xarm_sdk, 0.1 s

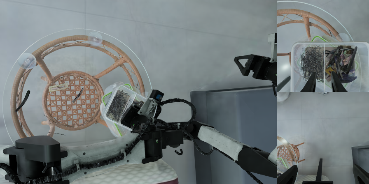R 274 -445 413, 47 0 -88, 0 -100 0, 94. L 108 -115 226, 42 -24 -87, -45 -89 3, 26. Camera 142 202 898, 3 -44 -90, 1 -90 44
right.set_servo_cartesian([274.3, -444.7, 413.2, -179.8, -27.8, -0.3])
right.set_gripper_position(850)
left.set_servo_cartesian([108.0, -115.4, 225.6, 177.8, -29.1, -25.5])
left.set_gripper_position(236)

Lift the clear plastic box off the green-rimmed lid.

left.set_servo_cartesian([108.0, -120.0, 205.3, 180.6, -29.1, -26.3])
left.set_gripper_position(237)
